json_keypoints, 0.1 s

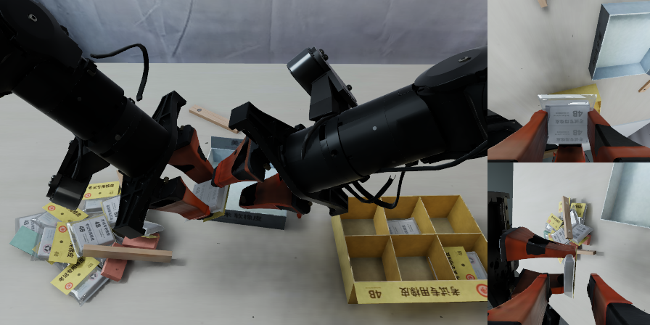R 282 1 153, 19 77 -61, 4 -63 -78, 39. L 288 42 131, 3 -60 -80, 98 -13 14, 36. Camera -11 -12 476, 71 2 -71, 2 -100 -1
{"right": {"points": [258.8, -91.2, 225.9, 280.5, 19.7, 175.8, 283.1, -17.3, 129.8]}, "left": {"points": [283.8, 114.5, 226.4, 315.1, 38.3, 134.9, 260.4, 45.7, 127.0]}}

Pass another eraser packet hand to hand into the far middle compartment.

{"right": {"points": [259.0, -90.6, 225.6, 280.9, 20.6, 176.1, 283.6, -16.9, 129.3]}, "left": {"points": [282.6, 105.1, 241.5, 296.6, 29.9, 148.5, 277.0, 32.6, 145.5]}}
